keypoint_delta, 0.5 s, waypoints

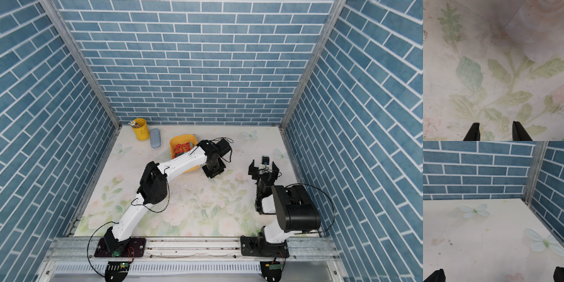R 275 751 485, 22 13 97, 97 -11 -20, 92. L 36 802 445, 18 98 7, 87 -19 46, 29. Camera 879, 1 77 64, 100 -1 0

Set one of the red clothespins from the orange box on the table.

L370475588489493545506502512
